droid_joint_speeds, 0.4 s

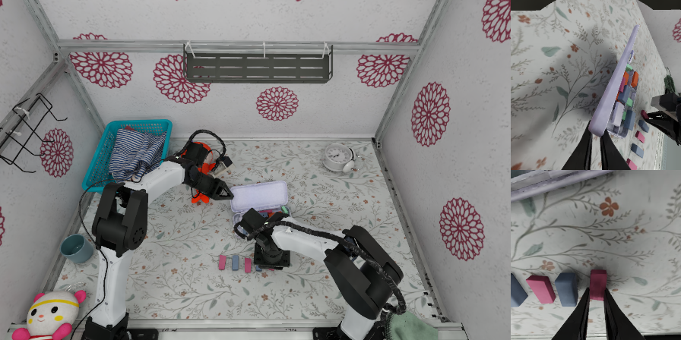R joints 44 100 60 -50 -1 49, 206 -102 16, 1 -1 -100, -8 -100 0, 20. L joints -19 131 101 -41 44 12, 431 32 63, 1 -72 -69, -64 -53 55, 11. Camera -111 -50 875, 63 -1 -78, -1 -100 0

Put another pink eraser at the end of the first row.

[0.00, -0.01, 0.00, 0.00, -0.01, 0.00, 0.89, 0.00, 0.00, 0.00, 0.00, 0.00, 0.00, 0.94]
